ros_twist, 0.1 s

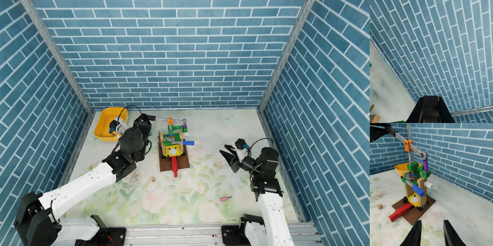R 277 -220 248, 70 69 -19, 71 -70 8, 29. L 378 119 347, 100 1 -5, 5 -35 93, 18. Camera -126 -45 914, 64 -1 -77, -2 -100 0

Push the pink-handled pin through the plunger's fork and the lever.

right_twist: {linear: {x: -0.048, y: 0.027, z: -0.070}, angular: {x: -0.68, y: 0.22, z: 0.12}}
right_gripper: {position: 0.037}
left_twist: {linear: {x: 0.000, y: 0.000, z: 0.000}, angular: {x: 0.00, y: 0.00, z: 0.00}}
left_gripper: {position: 0.000}
